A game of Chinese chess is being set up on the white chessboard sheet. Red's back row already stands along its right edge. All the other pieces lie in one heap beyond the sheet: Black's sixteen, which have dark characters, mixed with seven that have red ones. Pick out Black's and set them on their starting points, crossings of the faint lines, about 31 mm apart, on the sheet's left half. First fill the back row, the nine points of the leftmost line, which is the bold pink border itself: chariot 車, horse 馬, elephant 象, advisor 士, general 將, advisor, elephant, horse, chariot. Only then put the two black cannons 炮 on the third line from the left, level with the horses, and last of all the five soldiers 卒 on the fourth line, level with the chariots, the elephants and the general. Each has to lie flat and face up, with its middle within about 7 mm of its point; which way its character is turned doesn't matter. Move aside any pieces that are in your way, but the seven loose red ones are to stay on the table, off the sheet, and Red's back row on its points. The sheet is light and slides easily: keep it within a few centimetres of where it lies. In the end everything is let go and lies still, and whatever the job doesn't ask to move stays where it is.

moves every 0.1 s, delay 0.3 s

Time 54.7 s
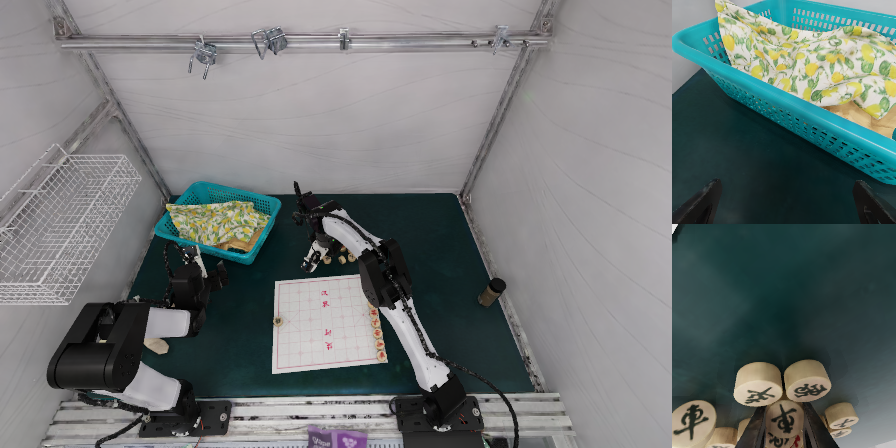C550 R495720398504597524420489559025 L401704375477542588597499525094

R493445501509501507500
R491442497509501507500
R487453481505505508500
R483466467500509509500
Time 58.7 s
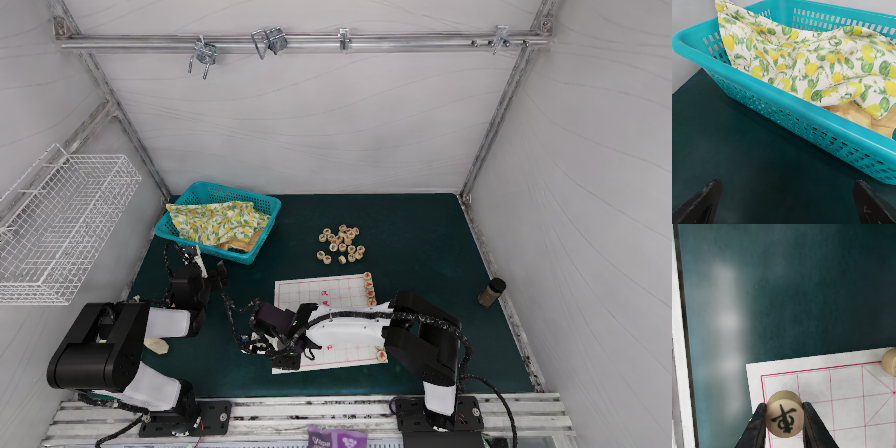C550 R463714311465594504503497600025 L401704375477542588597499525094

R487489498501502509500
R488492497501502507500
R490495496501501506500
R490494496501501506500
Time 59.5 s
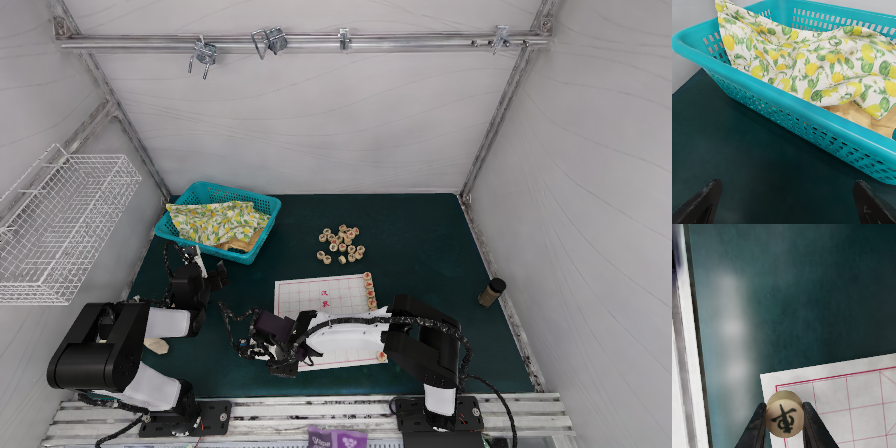C550 R462715308462593504507498600025 L401704375477542588597499525094

R491494498501501506500
R492494499501501505500
R494494500501500504500
R495494501501500504500
R497495500
R499495500
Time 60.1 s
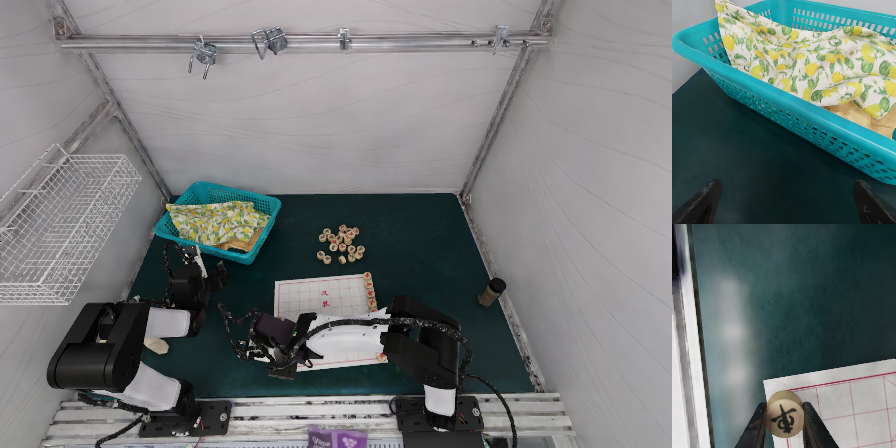C550 R460715307460592504508498600025 L401704375477542588597499525094

R499495500
R499494500
R499497500
hold
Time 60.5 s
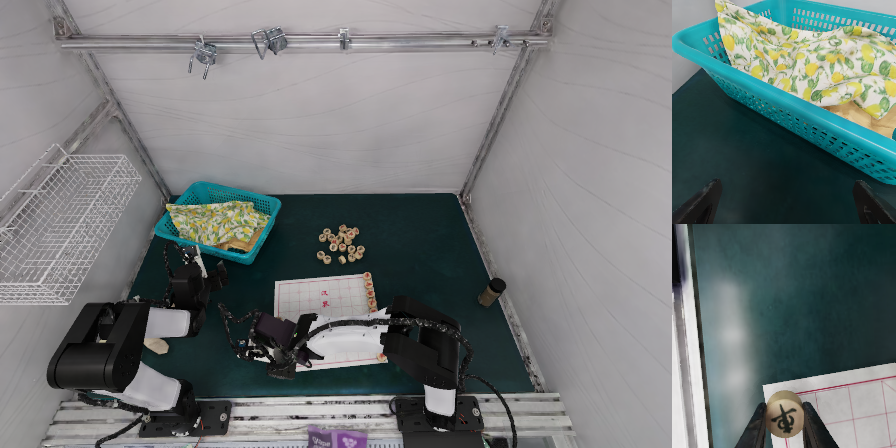C550 R460715308458591505508498600025 L401704375477542588597499525094

hold
hold
R501505499499500498500
R503510498499500496500
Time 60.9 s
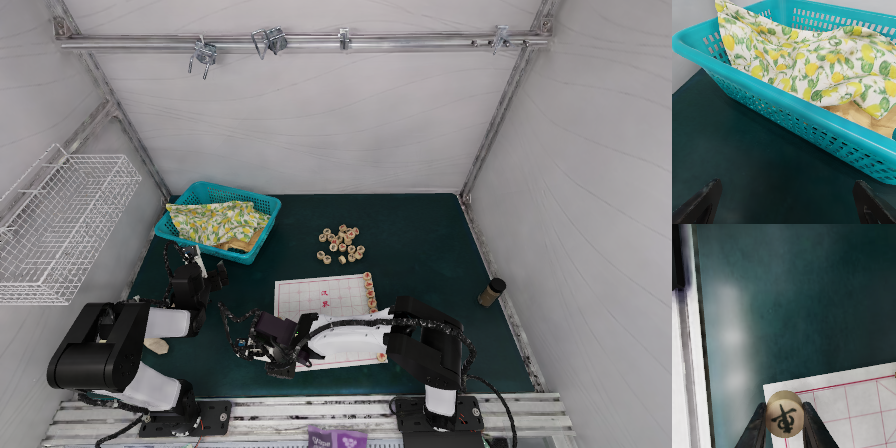C550 R459714308457590505508498600025 L401704375477542588597499525094

R504515498498500495500
R505520498498500494500
R506521498498500493500
R506521498498500493500
R505517498498500495500
R504514499499500495500
R504513499499500496500
R504513499499500496500
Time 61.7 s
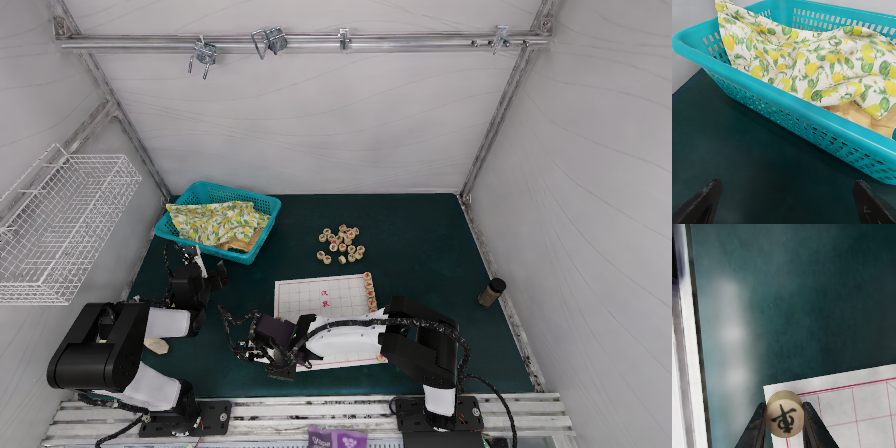C550 R460717307459591505508498600025 L401704375477542588597499525094

R504512499499500496500
R504512499499500496500
R503511499499500496516
R502506499499500497516
R501502500499500499511
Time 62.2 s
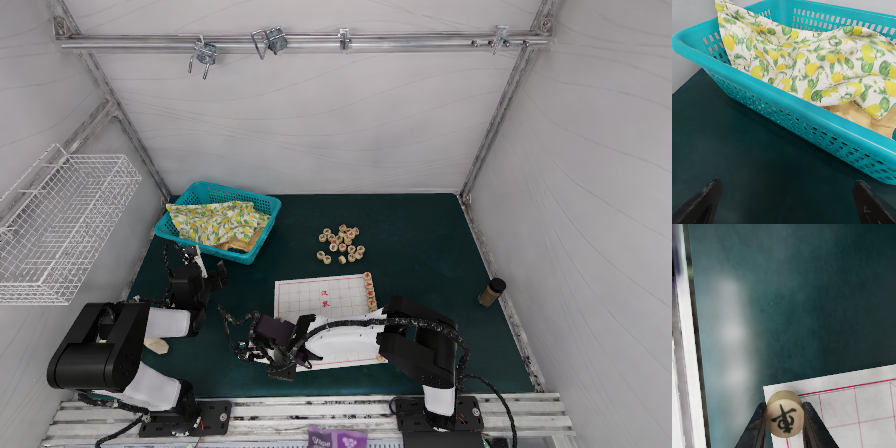C550 R460718307460592504507499600025 L401704375477542588597499525094

hold
R499498500
hold
R497488501501500503500
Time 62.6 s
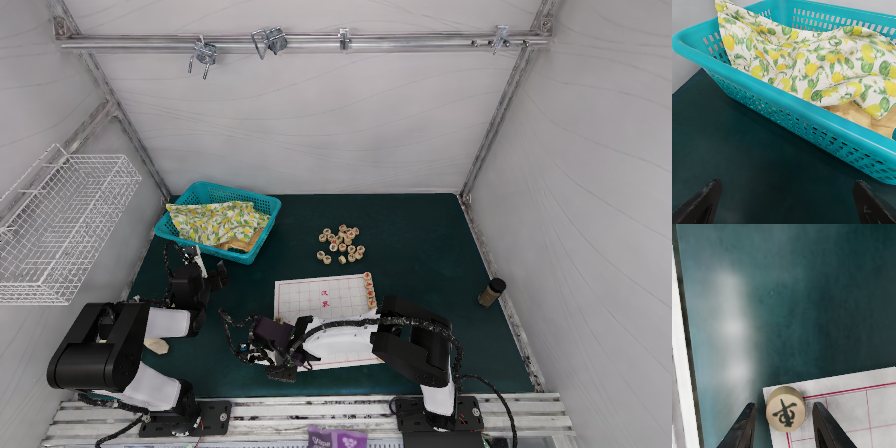C550 R461720307463593503507499600040 L401704375477542588597499525094

R495479502502500506500
R493465503502500508494
R491452505503500511494
R495451516503504510500
R500458526502507507500
R508471536501511503500
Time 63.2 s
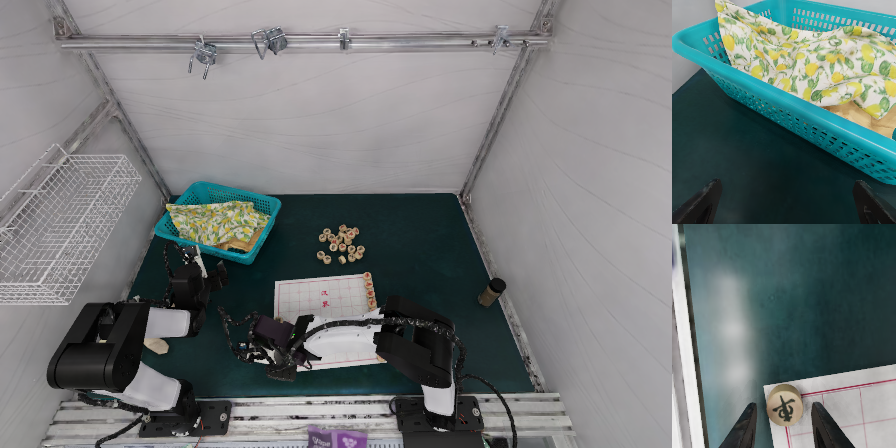C550 R460717307461592504507499600036 L401704375477542588597499525094

R513480542500513501500
R515482543500514501500
R510485529500510502500
R510486530500510502500
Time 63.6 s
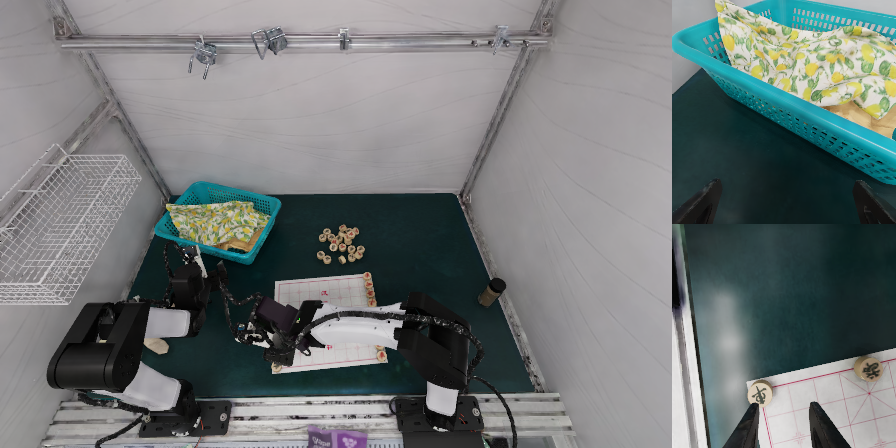C550 R459706315456589509514497599035 L401704375477542588597499525094

R510488533500511502500
R512487542501514502500
R510489535501512502500
R510494534500511501500
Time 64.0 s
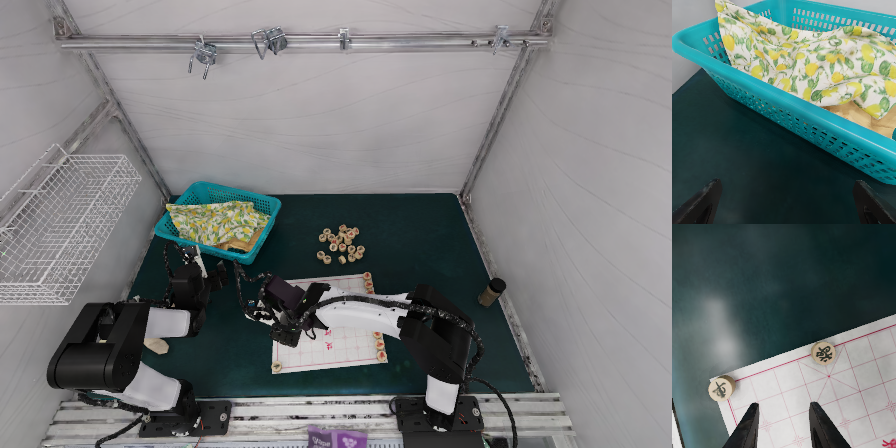C550 R463704325458590513526498597035 L401704375477542588597499525094

R512499535499512500500
R513500542499514499500
R512500535500512500500
R511500534500511500500
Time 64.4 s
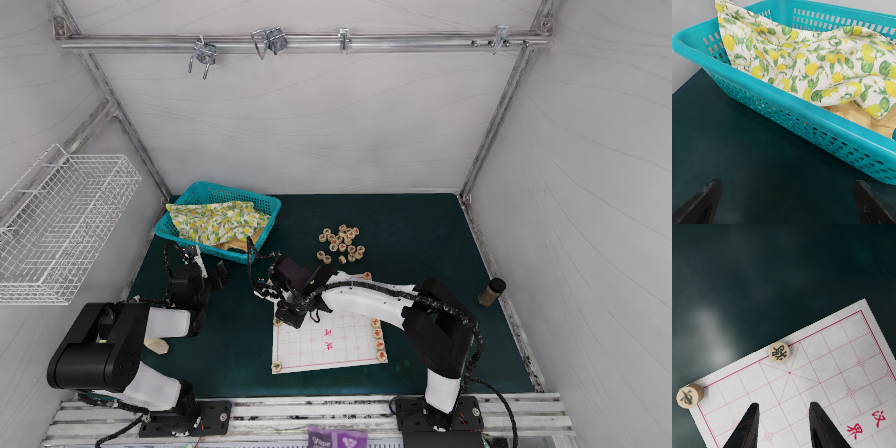C550 R467700338458589519539498592035 L401704375477542588597499525094

R512500535500512500500
R513500544500514500500
R512500536500512500500
R513501535500512500500
